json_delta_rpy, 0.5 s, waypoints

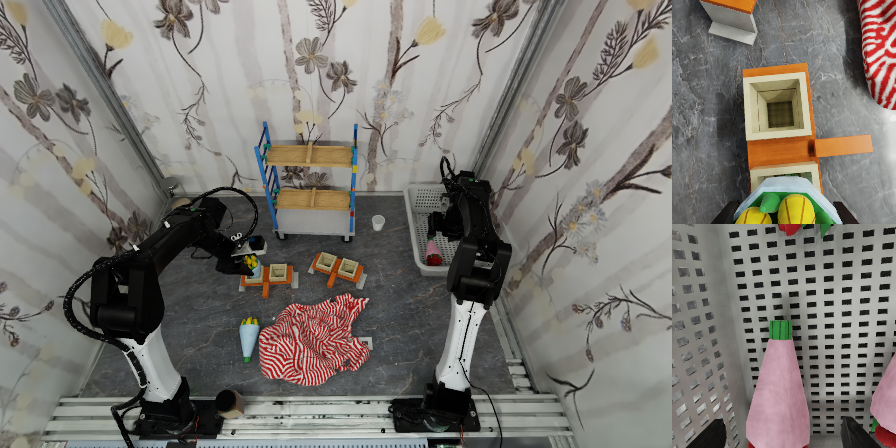R 473 -399 94, 14 8 -99, -12 -99 -10, 59. L 366 178 108, 1 -54 -84, -100 4 -3, 50. Camera -123 -67 891, 63 0 -77, -1 -100 0

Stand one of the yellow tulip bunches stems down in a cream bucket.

{"right": {"rotation": {"roll": 0.0, "pitch": -0.1, "yaw": -0.1}, "grip": 0.63}, "left": {"position": {"x": 1.6, "y": 2.3, "z": -4.8}, "rotation": {"roll": -0.7, "pitch": 0.4, "yaw": 0.0}, "grip": 0.40}}
